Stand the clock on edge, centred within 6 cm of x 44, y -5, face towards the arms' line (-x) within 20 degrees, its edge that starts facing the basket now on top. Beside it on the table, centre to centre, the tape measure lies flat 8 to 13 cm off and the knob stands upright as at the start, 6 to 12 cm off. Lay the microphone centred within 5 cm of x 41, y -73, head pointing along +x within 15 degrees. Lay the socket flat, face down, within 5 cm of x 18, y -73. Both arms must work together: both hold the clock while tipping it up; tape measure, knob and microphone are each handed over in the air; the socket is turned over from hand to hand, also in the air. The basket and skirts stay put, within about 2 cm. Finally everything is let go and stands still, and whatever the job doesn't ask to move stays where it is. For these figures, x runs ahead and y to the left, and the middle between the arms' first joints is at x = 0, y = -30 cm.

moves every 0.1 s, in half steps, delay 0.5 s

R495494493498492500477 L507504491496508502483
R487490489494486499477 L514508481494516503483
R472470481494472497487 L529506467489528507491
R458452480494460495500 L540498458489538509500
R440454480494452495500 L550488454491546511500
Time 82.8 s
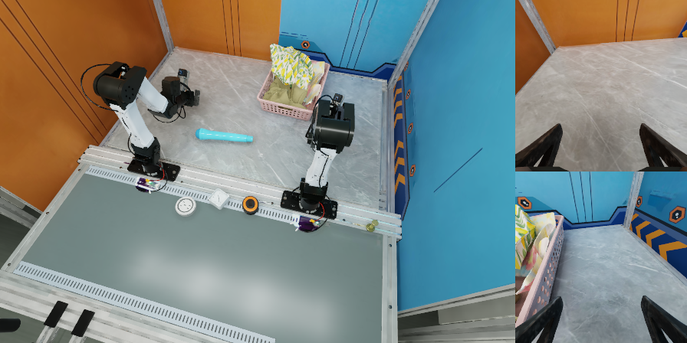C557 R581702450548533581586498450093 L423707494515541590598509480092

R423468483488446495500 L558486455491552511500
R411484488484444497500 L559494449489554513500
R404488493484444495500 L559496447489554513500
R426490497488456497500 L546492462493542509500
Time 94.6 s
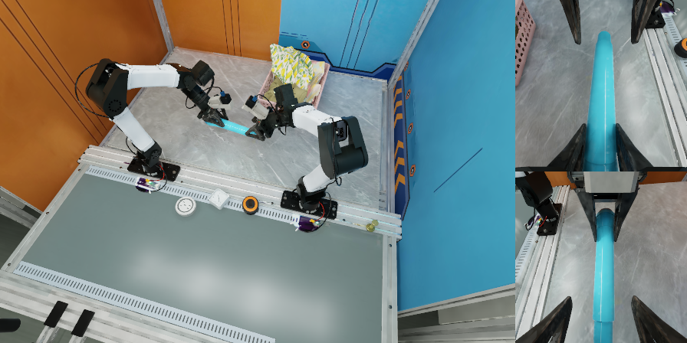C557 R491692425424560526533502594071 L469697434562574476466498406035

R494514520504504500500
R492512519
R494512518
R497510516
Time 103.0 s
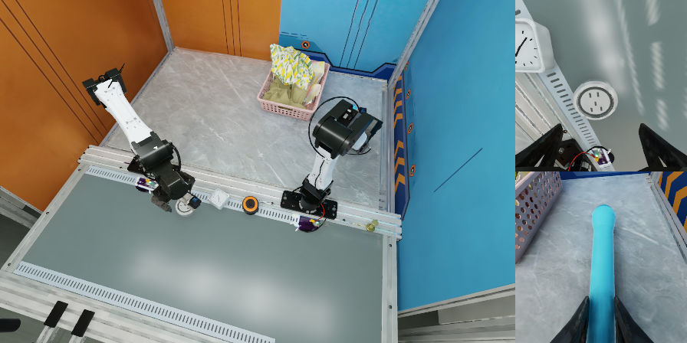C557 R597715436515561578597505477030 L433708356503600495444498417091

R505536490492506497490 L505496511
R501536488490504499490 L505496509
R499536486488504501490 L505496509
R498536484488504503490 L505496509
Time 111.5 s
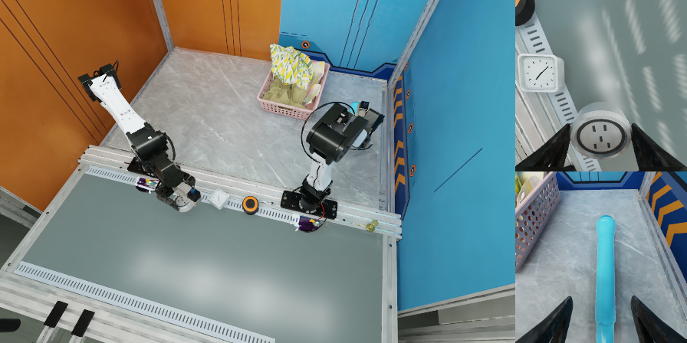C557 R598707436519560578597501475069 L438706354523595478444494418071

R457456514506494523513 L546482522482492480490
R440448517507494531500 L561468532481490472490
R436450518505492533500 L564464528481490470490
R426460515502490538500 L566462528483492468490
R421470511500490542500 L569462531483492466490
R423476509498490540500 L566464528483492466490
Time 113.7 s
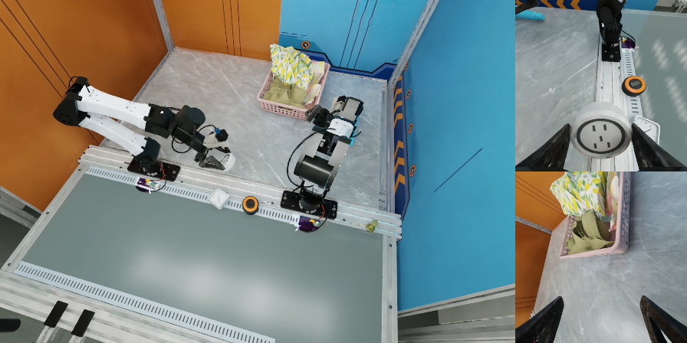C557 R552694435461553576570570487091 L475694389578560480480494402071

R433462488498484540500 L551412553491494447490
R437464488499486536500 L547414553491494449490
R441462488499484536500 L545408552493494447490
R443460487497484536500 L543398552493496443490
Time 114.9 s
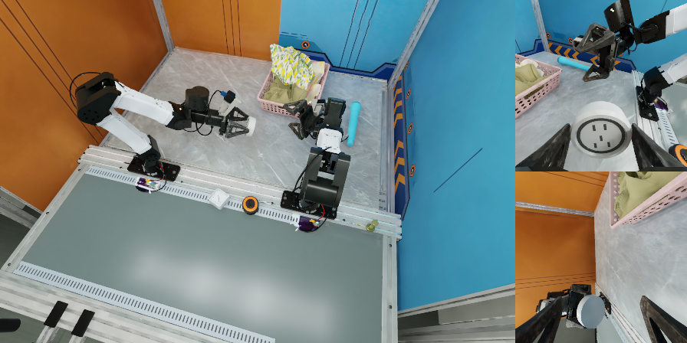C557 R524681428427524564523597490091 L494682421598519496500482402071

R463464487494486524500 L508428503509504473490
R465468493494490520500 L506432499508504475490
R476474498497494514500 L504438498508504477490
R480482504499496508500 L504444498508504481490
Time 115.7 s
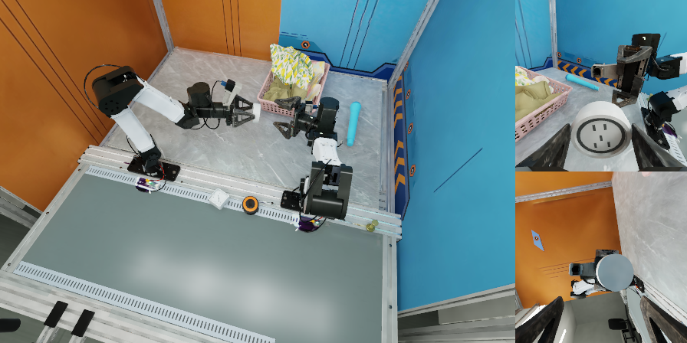C557 R513670421414506551497598482091 L498676428600504499500478402071

R497500514 L502460500505500486490
R497500508502502500500 L502460500505500486490
R494500499500498500500 L502460500505502486490
R494502499 L502460500505502486490
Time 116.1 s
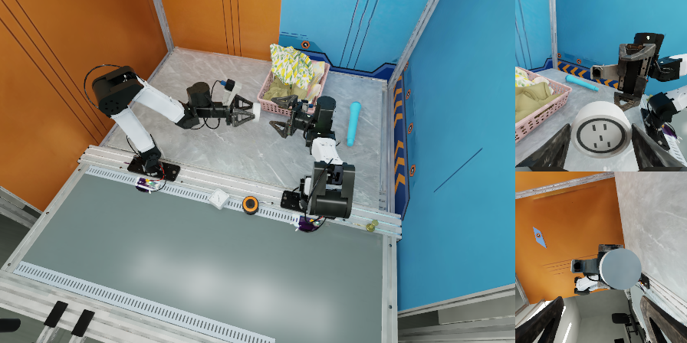C557 R510669421412505548495598481091 L498675428600504499500478402071

R496502502 L502460498507502487490
R496502502 L502460500507502487490
R496502502 L502460500507502487490
R496502504 L502460498505502486490
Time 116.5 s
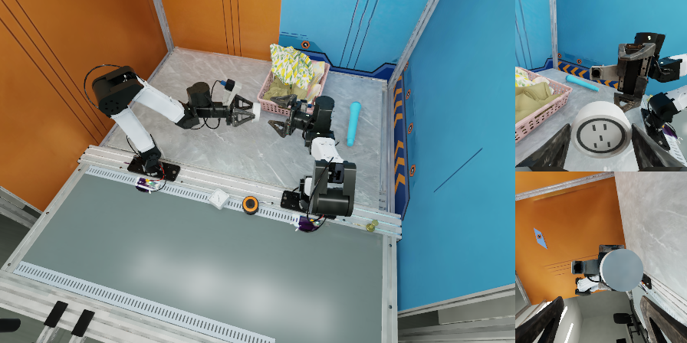C557 R510669421413504549494598481091 L498675428600504500500478402071

R496502504 L502460498505502486490
R496502504 L502460500505502486490
R496502504 L502460500507502487490
R496502504 L502460500507502487490
R498502504 L502460500507502487490
L502460500505502486490
L502460498505502486490
L502462500505502486490
L502462500507502487490
L502462500507502487490
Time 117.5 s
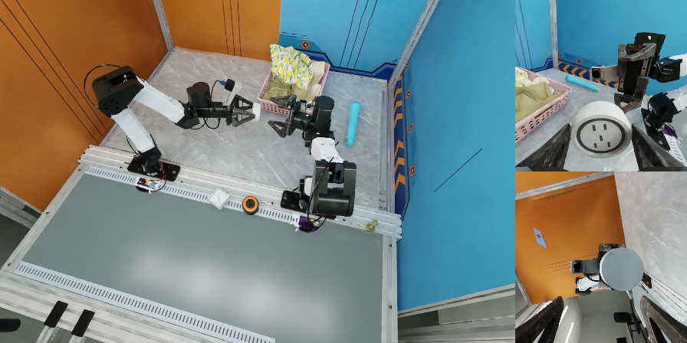C557 R509669421412504548494598480091 L498675428600504500500478402071

L502464500505500486490
R500496502 L502464500505500488490
R500496500 L502464500505500488490
R500496500 L502466498505502488490
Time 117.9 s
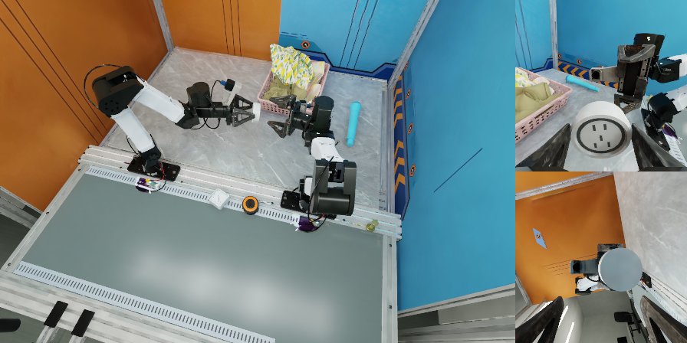C557 R509669421412505548494598479091 L498675428600503500500478402071

L502466498505502488490
L502466500505502488490
L502466500505502488490
L502466500505502488490
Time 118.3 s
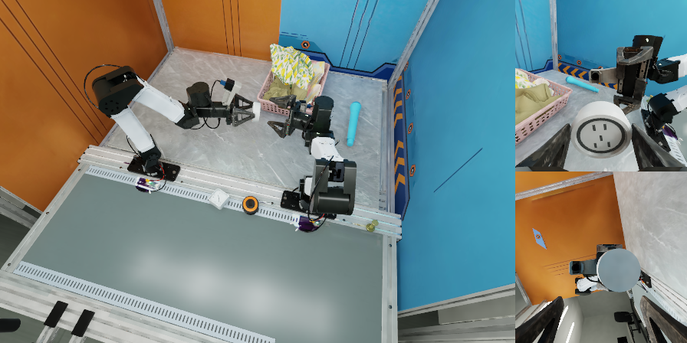C557 R509669421412505548494598480091 L498675428600503500500479402071

L502466500505500488490
L502466500505500488490
L502470500505500490490
L502472498505502490490
L502472498505502490490
L502474498505502490490
L502474498505502492490
L502476500503500492490
L502478500503500492490
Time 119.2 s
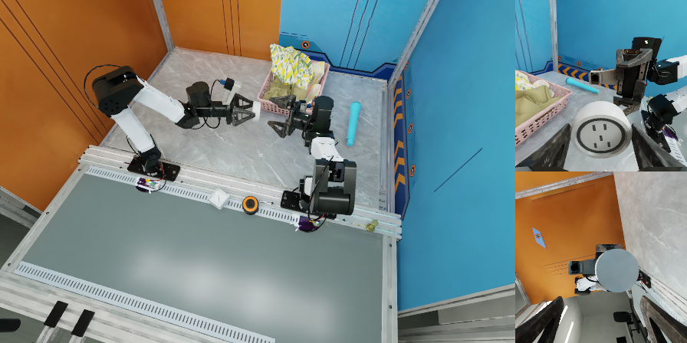C557 R509669421412505548494598480091 L498674428600502500500479402071

L500478500503500492490
L500480498503502492490
L500480498503502492490
L500480498503502494490
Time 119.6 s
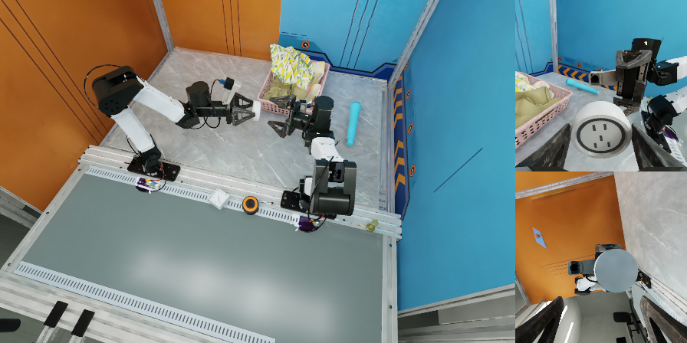C557 R509669421412505548494598481091 L498673428600501500500480402071

L502482498503500494490
L500482500503500494490
L502482498503502494490
L500482498503502494490
L500482498503502494490
L500482500503500494490
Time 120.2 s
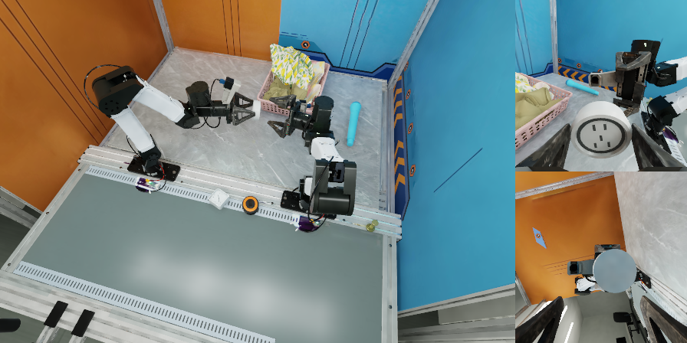C557 R509669421412505548494598481091 L498673428600500500500480402071

L502482500503500494490
L500482500503500494490
L500482498503502494490
L500482498503502494490
L500482498503502494490
L502482500503500494490
L502482500503500494490
R495504510500502500500 L500492500502500498490
R490510519500506502500 L498500498500500500490
R477524528498506504500 L498500498
R469536533497506506500
R467538531495506506500
R469532527495506506500
R478510524501508506500
R482498522504508504500
R486494521504506504500
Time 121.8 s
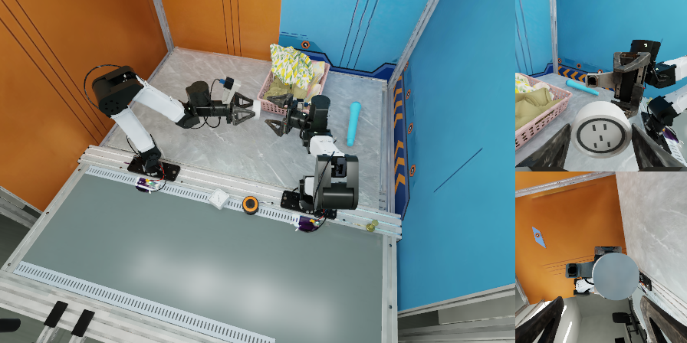C557 R505670424412504547494598482091 L498673428600500500500480402071

R488494517502506504500
R490496517
R495496514 L500504500
R499498510 L500504500
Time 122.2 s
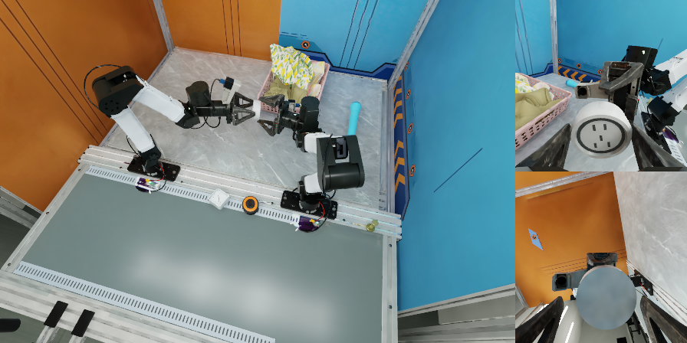C557 R500674428412503548493598481091 L498673428600500500500480402071

R502504504498502502500 L500504500
R502510498496500502500 L500504500
R501516494494498499500 L500504500
R501520492492496499500 L500504500
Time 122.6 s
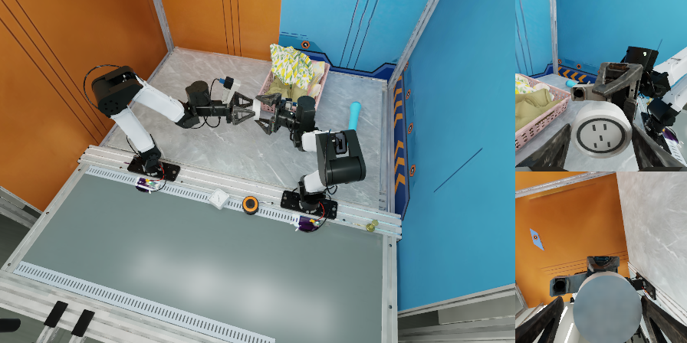C557 R497673429413502549493598482091 L498672428600500500500480402071

R501520492492496499460 L500504500
R501518492492498499460 L500504500
R503514494496498500460 L500510500
R503512494496498500460 L500512500
R503512494496498500460 L500512498
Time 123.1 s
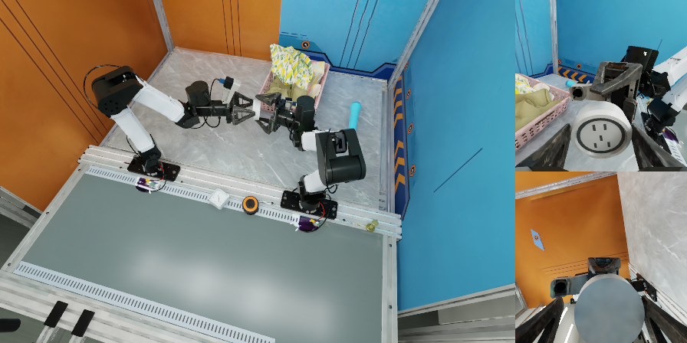C557 R497673430413502549492598483091 L498672428600500500500480402071

R503512494496498500460 L500512500
R502512496 L500512500
R502512496 L500512500
R502512496 L500512500
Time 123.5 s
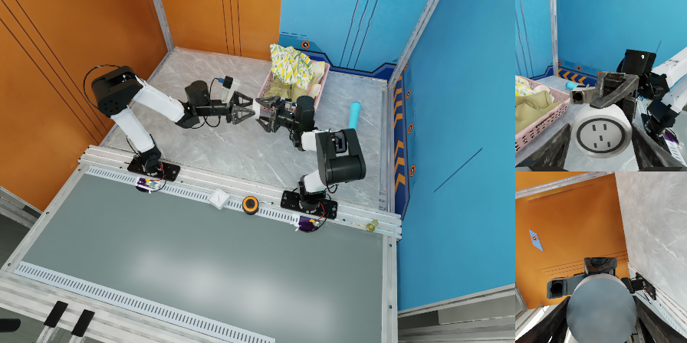C557 R497674429413503548493598481071 L498671428600498500499481402071

R502512496 L500512500
R500512496 L500512500
R501512494 L500512500
R501512494 L500512500
R500512496 L500512500
R501512494 L500512500
R501512494 L500512500
R500512496 L500512500
R500512496 L500510500
R500512496 L500510500
R500512496 L500510500498500504521
R500512496 L500510500498500504521
R500512496 L500510500498500504519
R502510496
R502506498
hold
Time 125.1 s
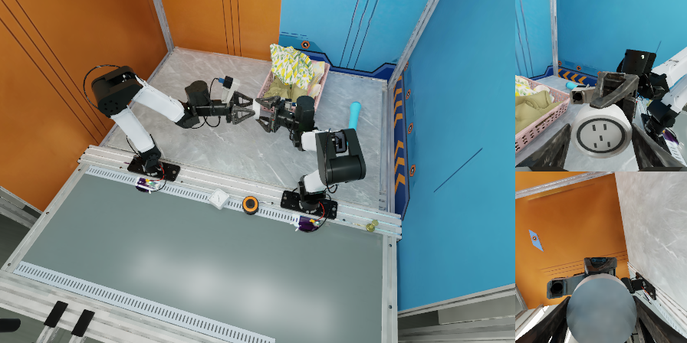C557 R497674429412503548493598481071 L498671428600498500499480402072

R513512487498500500490 L482506500498500502500
R526520474496498500490 L464516501493500505500
R545532474495502491490 L441518505485502507473
R552534477498506484490 L431506504480504502473
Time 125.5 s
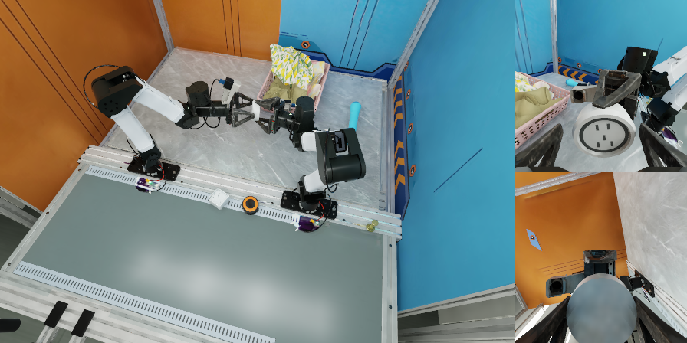C557 R497675428412504547493598479071 L498673428600501500500479402091

R555542489497512472490 L442498503470508499486
R557560497494516461490 L454502500460510500500
R561576496486516455490 L464506499452512502500
R565576496485516450490 L464506497448512501500
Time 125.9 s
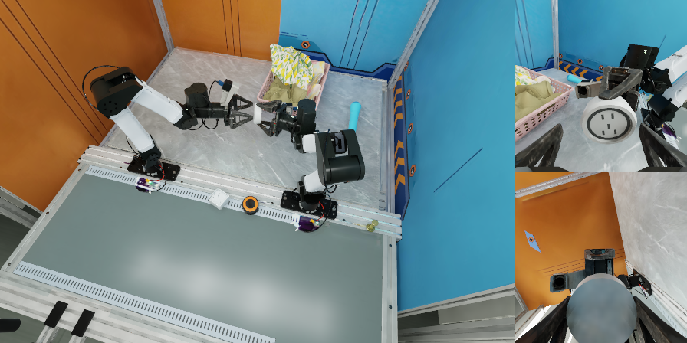C557 R501679426412506547494597476071 L493677429600505501502475403079

R570570486485516448490 L464502495448512501500
R572568479485514448490 L462498494448512499500
R577562469485514448490 L463490492450512497500
R582556465483512446490 L463488492450514495500
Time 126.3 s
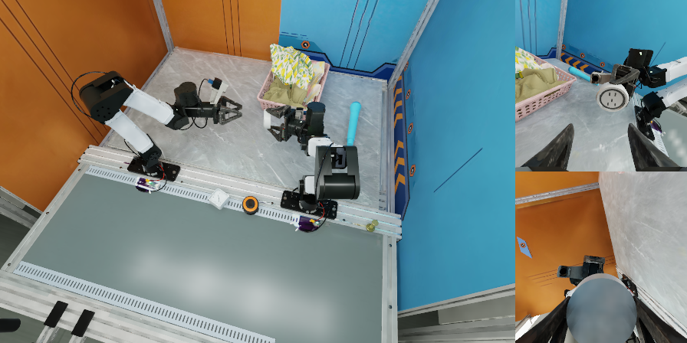C557 R510685425418519554506596475071 L485679432600506499502459409065

R582546459483510446490 L463484491452514496500
R584538458483508446490 L463484491452514496500
R558526463486504460490 L475482488468512497500
R558520459483502462490 L475484486468512497500
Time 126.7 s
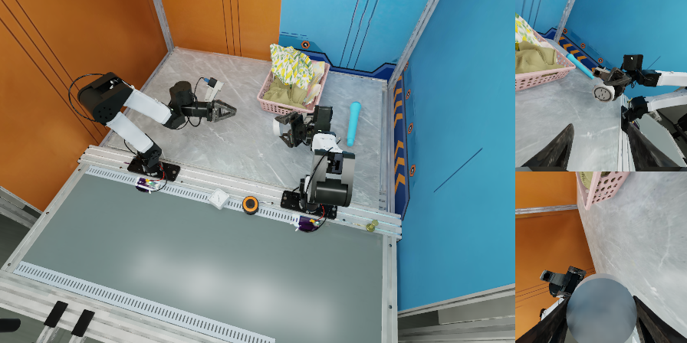C557 R522695424431542559526591466071 L479682433600507496501435424065

R564518456484504460490 L473484487466512499500
R555510465487504467490 L475488492472508499500
R560510461485504464490 L473488489468508499500
R564510456483502462490 L471490487464510501500
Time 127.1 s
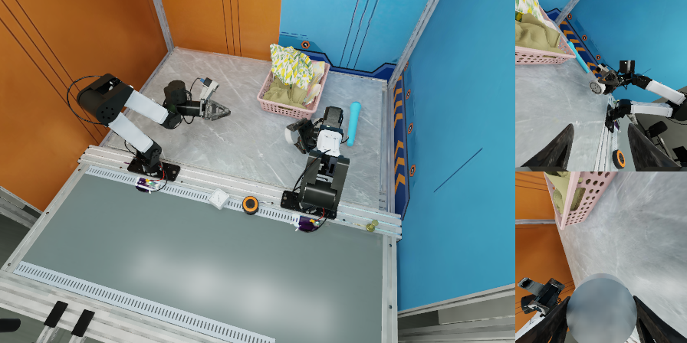C557 R535701419448561560543579457071 L473682433599506491500418443065

R558506463485502468490 L475492490470508499500
R562506460485502464490 L473490489470508501500
R567508454483502462490 L471488487468510501500
R560506457485504466490 L475490490472508501500
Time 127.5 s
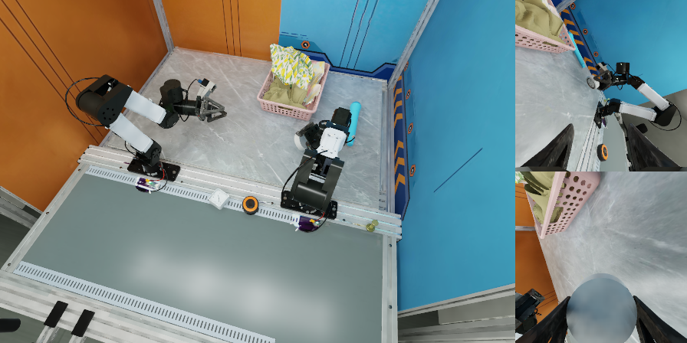C557 R543704415460572557554569452071 L470682432599505487499409458065

R563512454483504466490 L473494487468510503500
R563518452481502466490 L471494485466510503500
R559518453483502470490 L473492487470508503500
R562522456483502468490 L485494485474510502500
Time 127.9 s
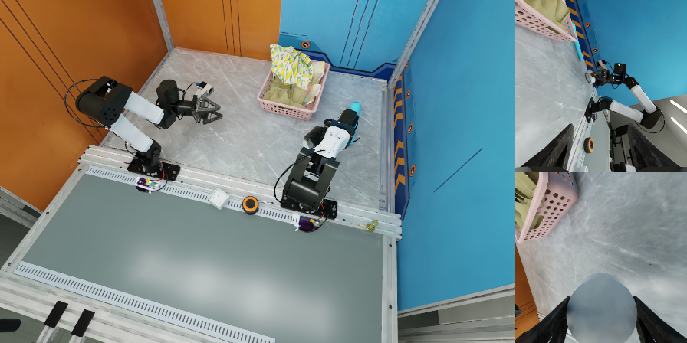C557 R554706410475581553563555446071 L466682432599503485500403475065

R568526458481502466490 L498494482476510502500
R566528462483504466490 L502500482478508504500
R568538458483504464490 L509498489484504502500
R572542457483504464490 L517498492492502501500
